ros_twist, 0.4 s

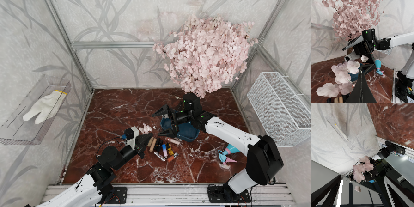R 242 47 279, -25 96 -14, -50 -25 -83, 95. L 189 80 280, 63 -77 10, -78 -61 17, 0. Camera -122 52 880, 63 1 -77, 0 -100 -1

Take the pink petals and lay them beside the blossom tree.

right_twist: {linear: {x: -0.029, y: 0.080, z: -0.011}, angular: {x: 0.04, y: -0.07, z: 0.13}}
right_gripper: {position: 0.095}
left_twist: {linear: {x: 0.000, y: 0.000, z: 0.000}, angular: {x: -0.01, y: 0.00, z: 0.00}}
left_gripper: {position: 0.000}
